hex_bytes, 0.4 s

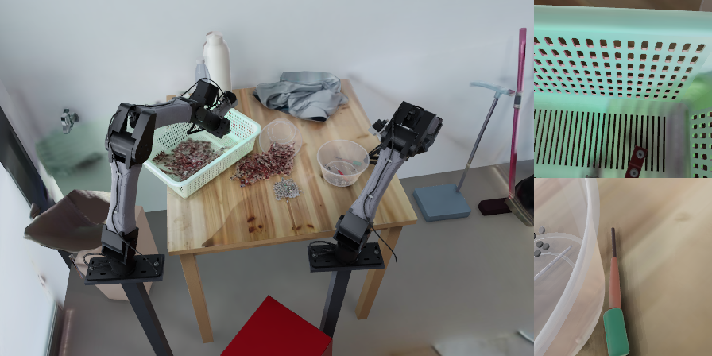R 346 1024 1041, -76 60 26, 50 26 83, 31. L -138 955 1105, 41 77 49, 77 1 -64, 11. Camera 1064, 0 73 68, 100 0 0

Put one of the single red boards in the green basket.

800800800800800800AA46787C6A067E578B800FFF
